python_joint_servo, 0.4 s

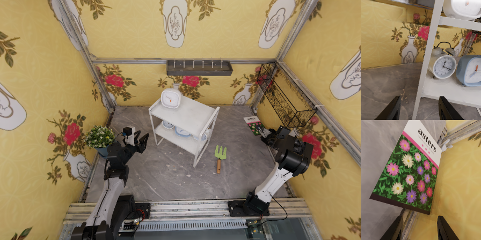R joints -35 115 61 15 -17 -73, 445 -552 42, 78 -18 -60, 39 -61 69, 41. L joints 3 49 23 21 30 -5, 315 240 242, 89 -45 -7, -44 -89 14, 50. Camera -130 61 894, 64 -2 -77, -2 -100 1
right.servo_j([-0.606, 2.009, 1.059, 0.266, -0.301, -1.267])
right.gripper.move(0.041)
left.servo_j([0.046, 0.854, 0.395, 0.369, 0.523, -0.091])
left.gripper.move(0.050)

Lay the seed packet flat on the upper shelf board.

right.servo_j([-0.646, 1.996, 1.031, 0.299, -0.276, -1.670])
right.gripper.move(0.040)
